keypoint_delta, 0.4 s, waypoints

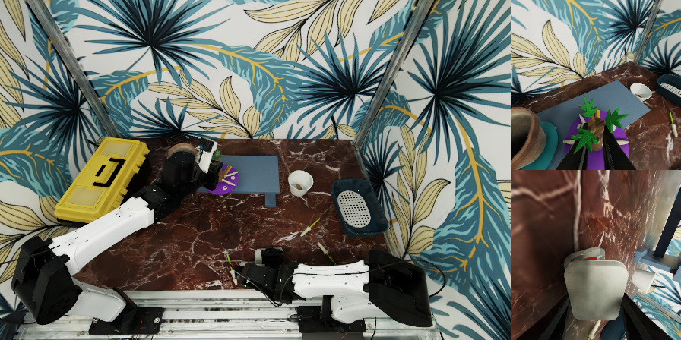R 68 837 286, -4 73 68, -7 -68 73, 62. L -108 609 507, 46 36 81, 87 1 -49, 15. Camera 882, 2 78 62, 100 -2 0

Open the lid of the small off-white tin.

R503511491498497520504454526 L500500500487500508514500492
